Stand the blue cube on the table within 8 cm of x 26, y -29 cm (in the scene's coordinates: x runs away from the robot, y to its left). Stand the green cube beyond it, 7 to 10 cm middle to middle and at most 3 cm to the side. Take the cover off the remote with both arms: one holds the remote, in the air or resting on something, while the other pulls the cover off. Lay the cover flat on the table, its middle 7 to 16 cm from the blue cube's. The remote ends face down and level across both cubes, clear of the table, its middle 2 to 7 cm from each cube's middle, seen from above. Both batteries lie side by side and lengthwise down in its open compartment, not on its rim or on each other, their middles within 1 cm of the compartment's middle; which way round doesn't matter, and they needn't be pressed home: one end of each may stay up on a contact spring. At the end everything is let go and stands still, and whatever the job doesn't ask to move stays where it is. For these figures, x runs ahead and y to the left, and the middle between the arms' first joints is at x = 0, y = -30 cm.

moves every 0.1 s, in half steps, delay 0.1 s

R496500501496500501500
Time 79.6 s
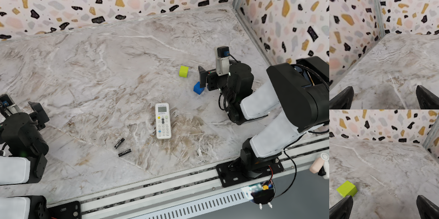C560 R541652384476527593596493527094 L384648331433521571574515566095

R494500500491500502500
R489498503484500504500
R485490509482500508500
R479488511475500508495
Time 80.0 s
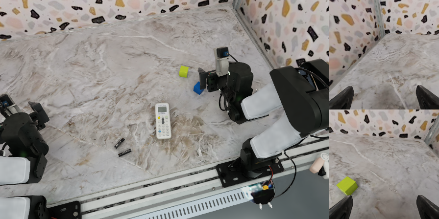C560 R541654384476532592596494528094 L384648331433521571574515566095

R478498507469500509495
R477508502463502509494
R477514500459502508500
R476514498456504510495
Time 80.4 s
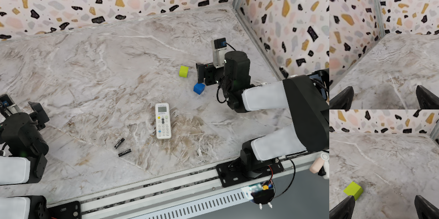C560 R538652386474542587596500528087 L384648331433521571574515566095

R474508497456504510500
R472506495454506509494
R472506495453508507500
R473510493449510506494
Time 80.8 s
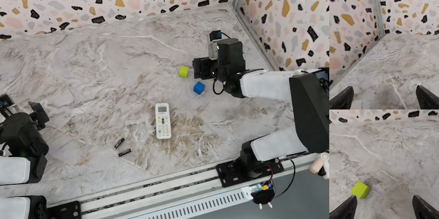C560 R534651387474556578596508526081 L384648331433521571574515566095

R473520491446510503500
R476524488442512502494
R475522485442514500500
R476518481440516499494
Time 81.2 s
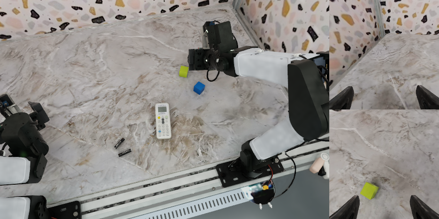C560 R529651390476572565597515519074 L384648331433521571574515566095

R478518480441518497495
R481518477439520495493
R484520473438522492495
R485518469438524491494
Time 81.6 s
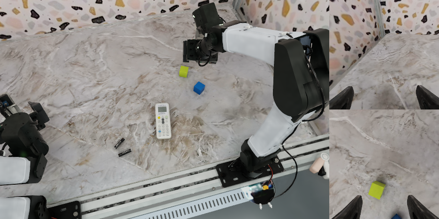C560 R524652392481586547598517508066 L384648331433521571574515566095

R488516468439524489500
R488516464440526485494
R491516463440526483495
R489522460443524481500
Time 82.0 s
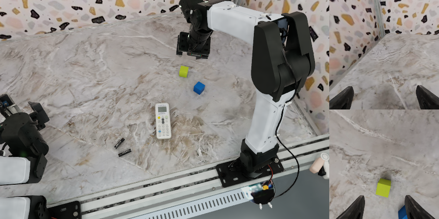C560 R520653393489595527599514494058 L384648331433521571574515566095

R492524457447522482500
R495522455453518484500
R499516456462514486500
R504514460472510489500
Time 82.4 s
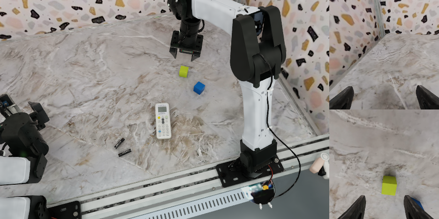C560 R517656393496599509598505483057 L384648331433521571574515566095

R507514463479506493500
R508518469483504494500
R506522475485504494500
R506524475485504494500
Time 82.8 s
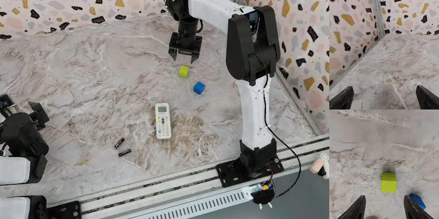C560 R517657391498600505598503481057 L384648331433521571574515566095

R506522475487502495500
R504518474487502495500
R504516476489502495500
R505514479489502495500
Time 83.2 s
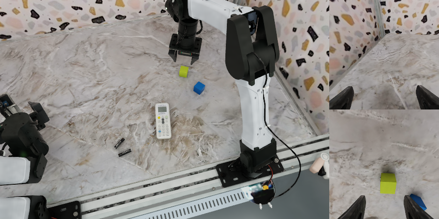C560 R517658391499600504598502480057 L384648331433521571574515566095

R505514479488502497500
R506514477488502497500
R506514477489502495500
R506514477489502495500
R505512479489502495500
R505512479489502495500
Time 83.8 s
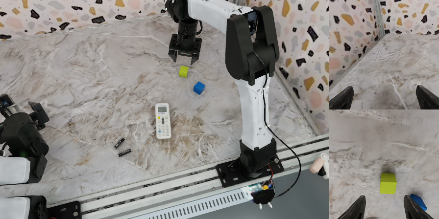C560 R517659391499600503598502480057 L384648331433521571574515566095

R505512479489502495500
R505512479489502495500
R505512479489502495500
R505510479489502495500
R504508483490500498500
R503504488494500499500
R502500492
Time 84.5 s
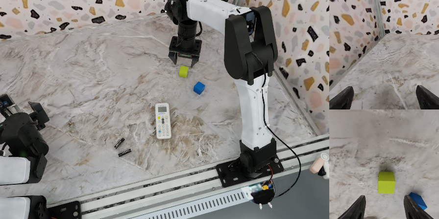C560 R517660389500600500598500479057 L384648331433521571574515566095

R502500492
R502500492
R502500492
R502500492
R502500492
R501500494
R501500496
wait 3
R502512499500502500500
R502524500500506500500
R502534500500506500500
R499534510503506503500
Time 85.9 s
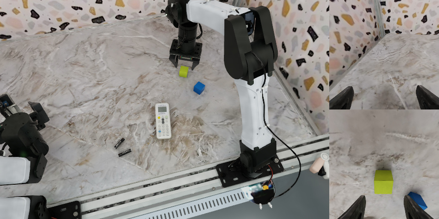C560 R518662387501600497598498478057 L384648331433521571574515566095

R497532514503506503500
R497528514503504503500
R498524516504504501500
R498522514
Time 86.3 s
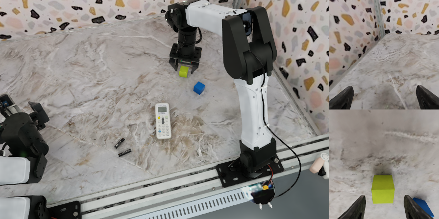C560 R518667387501600497597498477057 L384648331433521571574515566095

R499522512
R501522511
R501520511
R499516512
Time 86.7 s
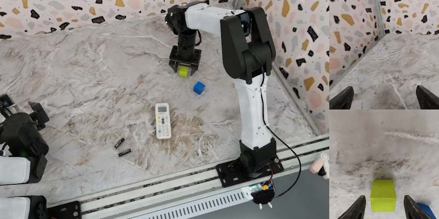C560 R518669387501600497597498476057 L384648331433521571574515566095

R501510513
R501508511
R501506511
R502506509
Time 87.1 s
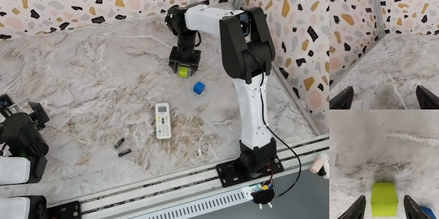C560 R518670387501600497597499476057 L384648331433521571574515566095

R502504509
R502506509
R502506509
R502504509
R502506509
R502506509
R502506509
R502504509
R502504509504502501495
R502504509504502501495
R502504507502500500490
R500500508502500500490
R500500508502500500490
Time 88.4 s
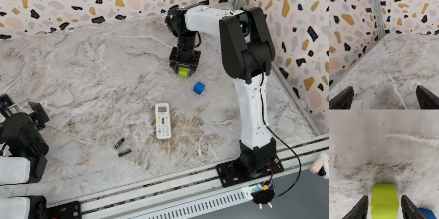C560 R518671387501600497597499476047 L384648331433521571574515566095

R500500508502500500490
R500500508502500500490
R500500508502500500490
R500498508504500501490
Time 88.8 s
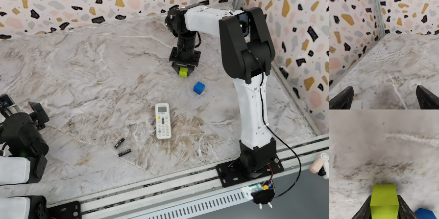C560 R518671387501600497597498476032 L384648331433521571574515566095

R498496508504500501490
R498496508504500501490
R498496508504500501495
R498496508504500501495
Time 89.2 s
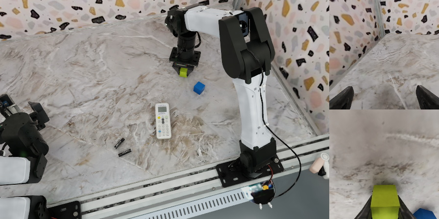C560 R518671387501600497597498476029 L384648331433521571574515566095

R499476506504500501495
R499456506504500501505
R499414506
R501374504
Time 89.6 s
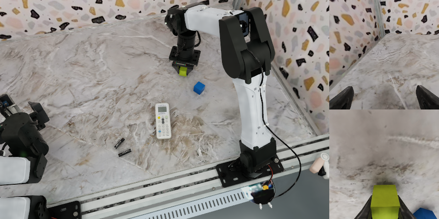C560 R517669389500600498597499476029 L384648331433521571574515566095

R505402497
R510444486
R515486473493500496500
R514498479495500497500
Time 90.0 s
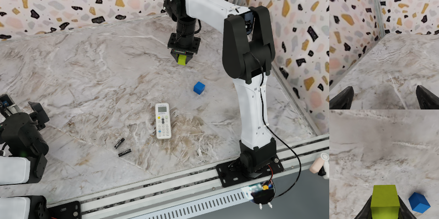C560 R516658391499600500597501476029 L384648331433521571574515566094

R510502484
R507504487
R504498491
R503494495
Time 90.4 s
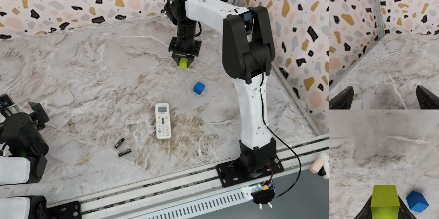C560 R517661389501600497597499476029 L384648331433521571574515566094

R503488497
R502486499
R503486497
R505486497
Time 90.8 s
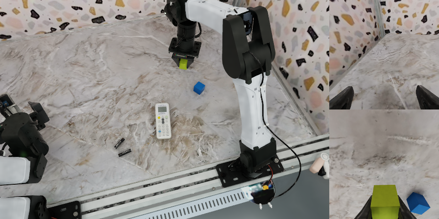C560 R517662389501600497597499476029 L384648331433521571574515566094

R503486497
R503486495
R503486495
R505486495
R505486495
R503486495
R503484497
R502482499
R502482500
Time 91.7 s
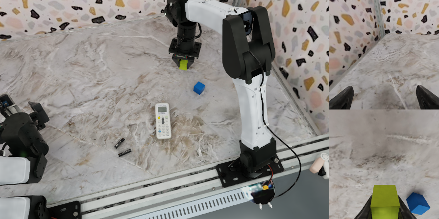C560 R517662388501600497597498476029 L384648331433521571574515566094

R502482499
R500484498
R500484498
R480484482
R457484464
R439482449
R426482442
R426482442503506503500
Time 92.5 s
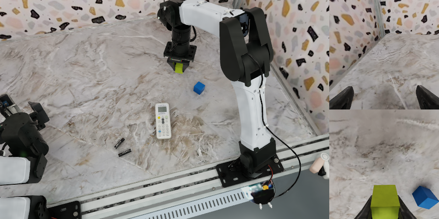C560 R511662383502600497597498477029 L384648331433521571574515566094

R454484463503508503500
R456486464501510502500
R449486458501508502500
R437486449501508502500
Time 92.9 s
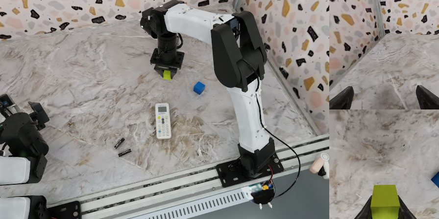C560 R502661376502600497597498477029 L384648331433521571574515566094

R449486458501506502500
R447484458501506502500
R444484459501508502500
R433484454501508502500
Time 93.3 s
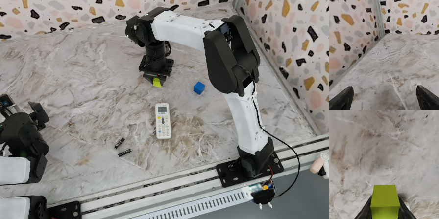C560 R493661368502600498597498476029 L384648331433521571574515566094

R449486466501506502500
R447496458
R450508454495508497500
R444510453495508497500
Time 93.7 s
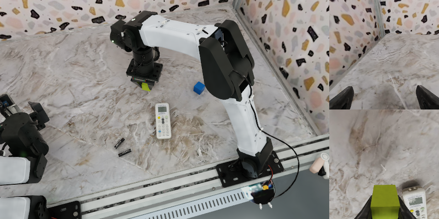C560 R484658362499600500597501476029 L384648331433521571574515566094

R455512460495506497500
R464520462495506497500
R474526473495506497500
R477530478495506497500
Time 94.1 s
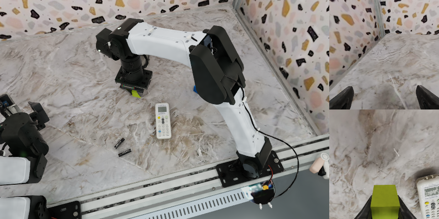C560 R476660356500600500597500475029 L384648331433521571574515566094

R477530484497506497500
R479526486
R478520488
R483520494
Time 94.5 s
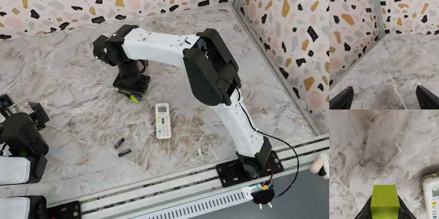C560 R475663353501600498596498472029 L384648331433521571574515566094

R488524497
R492528500
R496532499
R499534496
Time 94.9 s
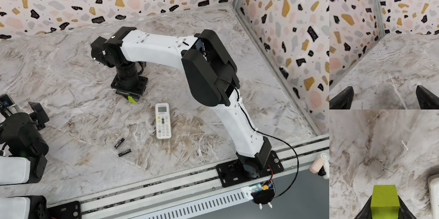C560 R473664353500600500596500472029 L384648331433521571574515566094

R501530494495500497500
R501526494
R501522494
R501520494495500495500
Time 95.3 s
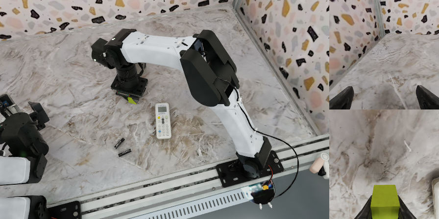C560 R472665353499600499596501472029 L384648331433521571574515566094

R501520494495500495500
R503520495495500495500
R501516494
R501514496
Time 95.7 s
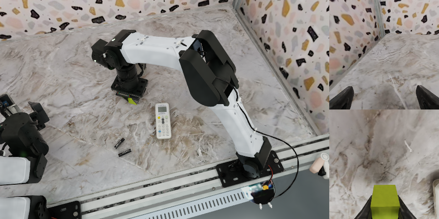C560 R473666353500600499596500472029 L384648331433521571574515566094

R501514496
R501514496
R501514496
R501514496
R501512496
R499506498
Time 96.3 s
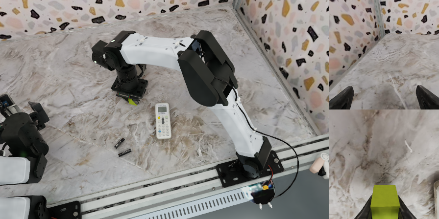C560 R473668353501600498596499472029 L384648331433521571574515566094

hold
hold
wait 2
R498502500
R500508500
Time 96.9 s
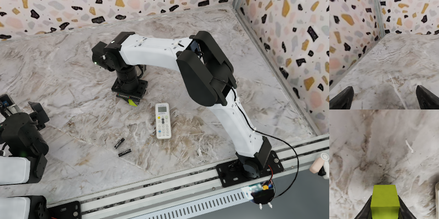C560 R473668353501600498596498472029 L384648331433521571574515566094

R500514500
R500520500
R502520500
R502516499
R505514497500500500518
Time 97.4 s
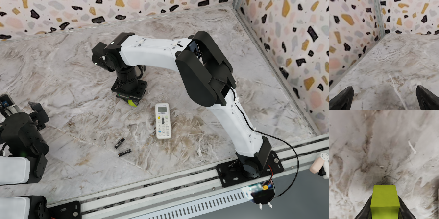C560 R472669353501600498596499472029 L384648331433521571574515566094

R505512497500500500518
R507510498500500500512
R505506497
R505486497
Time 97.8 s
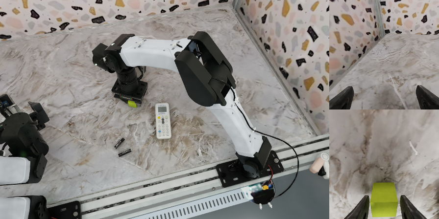C560 R472670353501600498596499472046 L384648331433521571574515566094

R505466497
R522432503
R537400509
R563406514502504500500
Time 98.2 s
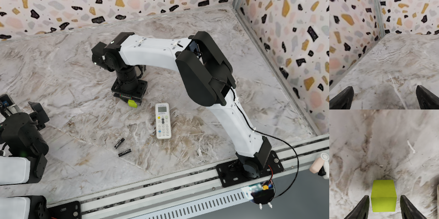C560 R473668353502600497596498472046 L384648331433521571574515566094

R583416521503506503500
R599436525503508503500
R577464513
R571480514500504498505
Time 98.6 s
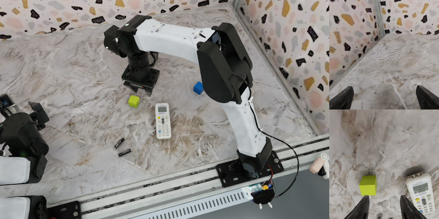C560 R484657357500600498594499467046 L384648331433521571574515566094

R572486516502506500505
R588486518504508501500
R565478521507506504500
R563474526509508506500
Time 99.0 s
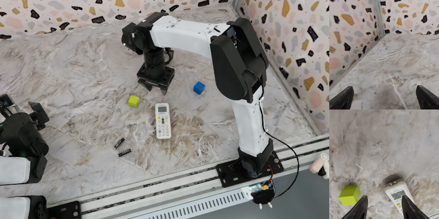C560 R496658358503600495592495461050 L384648331433521571574515566094

R566480525509510504500
R583486523506512501500
R565484521508510502500
R566482523507510504500
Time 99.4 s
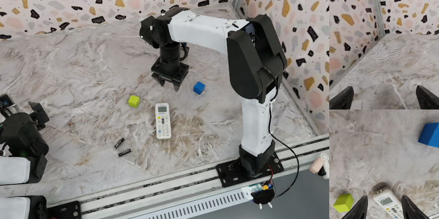C560 R506657362502600495589496454050 L384648331433521571574515566094

R571484522508510502500
R585486524508514502500
R567486519508510502500
R562492518508508500506
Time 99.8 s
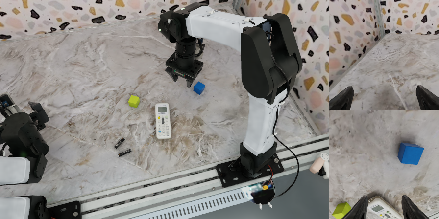C560 R517656366500600495584497446050 L384648331433521571574515566094

R554498516508506500506
R554502514506506500500
R554500516508508500500
R546496514508506500500
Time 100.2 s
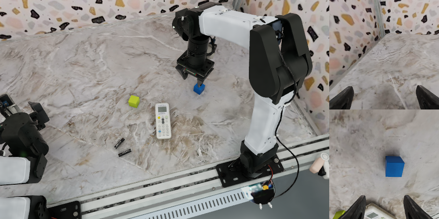C560 R525657367500600495581497441056 L384648331433521571574515566094

R537494509508504500500
R525492506509500498500
R517498504509498498500
R514502502509498498500
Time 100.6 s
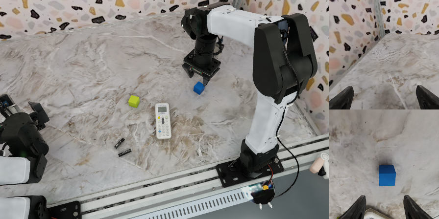C560 R529658369500600495578497438056 L384648331433521571574515566094

R514506502509498498500
R514508503509498498500
R511506505509498498500
R511502505509498498500
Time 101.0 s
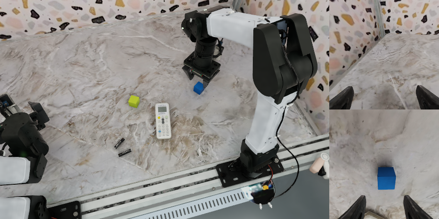C560 R529660369500600495579497438056 L384648331433521571574515566094

R511498505507498498500
R514496503507498498500
R514496502507498498500
R514496502507498498500
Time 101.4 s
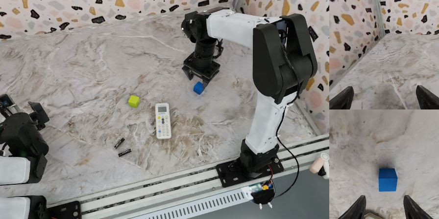C560 R529661369499600496579498438056 L384648331433521571574515566094

R514494502505498497500
R514494502507498498500
R512492501507498498500
R512492501507498498500
R512492501505498497500
R512492501505498497500
R512492501505498497500
R512492503507498498500
R514504503506500500500
R514518502503502503500
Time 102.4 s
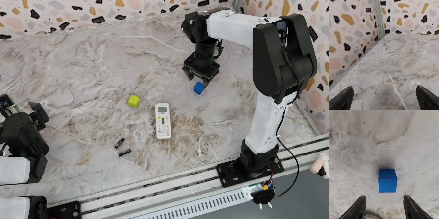C560 R529661369499600496579498438056 L384648331433521571574515566094

R514528502
R510528502
R501526504
R500524502
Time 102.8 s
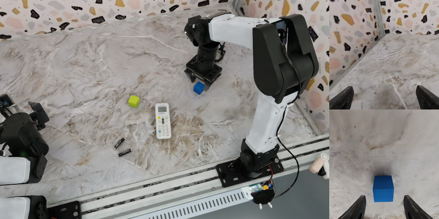C560 R531665369499600497578499437056 L384648331433521571574515566094

R500522502
R500524500
R502526499
R503530497
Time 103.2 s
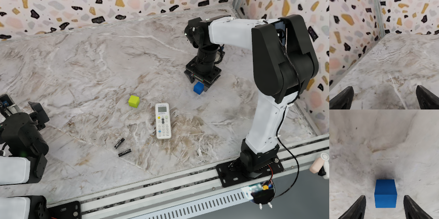C560 R531667370498600499578501437056 L384648331433521571574515566094

R503528497
R503522497
R503516497
R503512495
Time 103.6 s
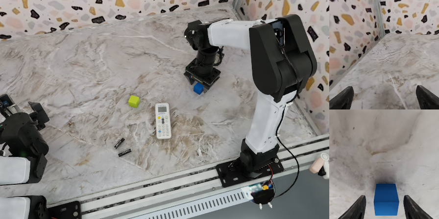C560 R531669370498600499578501437056 L384648331433521571574515566094

R503512495
R503512495
R503512495
R503512495
R503512495
R503510495
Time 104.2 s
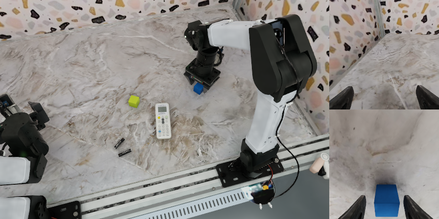C560 R531670370498600499578501437056 L384648331433521571574515566094

R503506497
R500502498
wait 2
R499502498500500500495
R499502498500500500495
